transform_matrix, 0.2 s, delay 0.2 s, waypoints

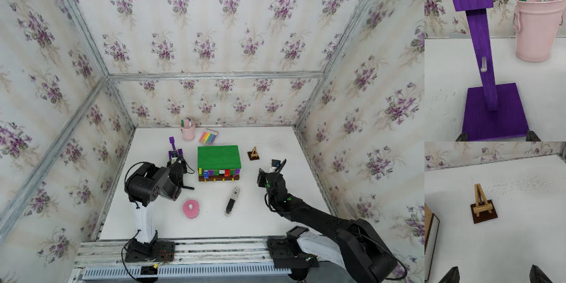R 317 -237 123, 90 -10 -42, -14 -99 -7, 66. L 441 235 57, 95 17 -27, 16 -99 -4, 50. Camera -118 48 884, 64 -2 -77, -2 -100 0
right matrix: 0.403 -0.140 0.904 0.317 -0.122 -0.988 -0.098 -0.237 0.907 -0.070 -0.415 0.123; gripper: 0.066
left matrix: 0.275 0.162 0.948 0.441 0.002 -0.986 0.168 0.235 0.961 -0.044 -0.272 0.057; gripper: 0.050

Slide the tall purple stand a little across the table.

right matrix: 0.541 -0.260 0.800 0.277 -0.194 -0.964 -0.183 -0.196 0.818 -0.056 -0.572 0.123
left matrix: 0.211 0.215 0.954 0.459 0.031 -0.976 0.214 0.241 0.977 -0.016 -0.212 0.065
